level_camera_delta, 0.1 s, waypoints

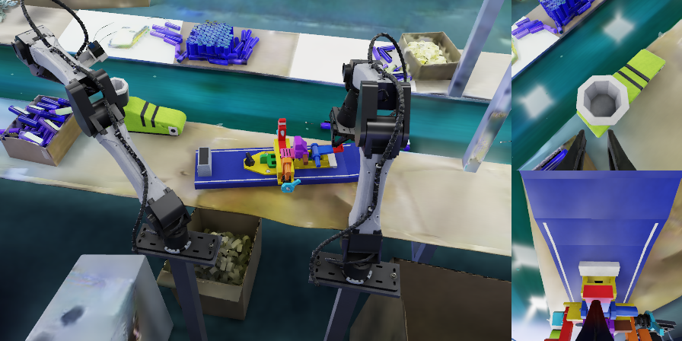R 219 881 892, -22 98 1, 6 2 -100, 0. L -446 791 1038, 46 71 53, 60 18 -78, 25. Camera 970, 0 74 67, 100 0 0

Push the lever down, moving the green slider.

R504527492494499498500 L501500500500500499501
